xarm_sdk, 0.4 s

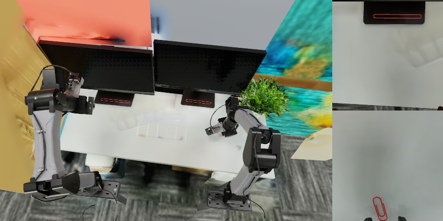R 337 -300 23, 4 0 -100, 94 34 4, 25. L 274 359 305, 48 2 -88, 0 -100 -2, 91. Camera -107 -3 966, 51 2 -86, 8 -100 2
right.set_servo_cartesian([336.6, -300.0, 23.4, 177.9, 0.8, 109.6])
right.set_gripper_position(234)
left.set_servo_cartesian([274.1, 358.9, 305.4, -178.7, -28.9, -0.6])
left.set_gripper_position(842)

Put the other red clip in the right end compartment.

right.set_servo_cartesian([334.4, -299.6, 23.5, 178.4, 0.6, 109.5])
right.set_gripper_position(239)
left.set_servo_cartesian([274.2, 358.7, 305.4, -178.8, -28.9, -0.5])
left.set_gripper_position(846)
